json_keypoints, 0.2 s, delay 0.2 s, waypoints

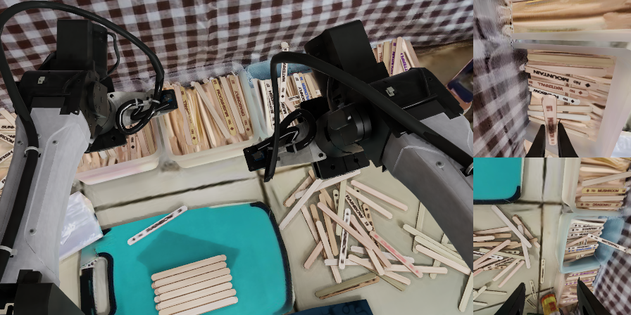R 415 -174 179, 36 3 -93, 93 9 36, 50. L 557 122 116, 42 0 -91, -91 -4 -42, 11. Camera 147 6 758, 42 -10 -90, -22 -97 1
{"right": {"points": [371.2, -178.2, 290.7, 382.4, -177.5, 166.3, 446.9, -171.2, 191.5]}, "left": {"points": [507.1, 121.5, 225.4, 543.4, 120.9, 110.0, 571.1, 122.1, 122.8]}}

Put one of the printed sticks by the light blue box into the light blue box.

{"right": {"points": [372.2, -178.9, 290.9, 383.2, -178.0, 166.5, 447.7, -171.7, 191.6]}, "left": {"points": [514.7, 121.6, 174.3, 538.6, 123.2, 54.5, 581.2, 124.6, 71.8]}}
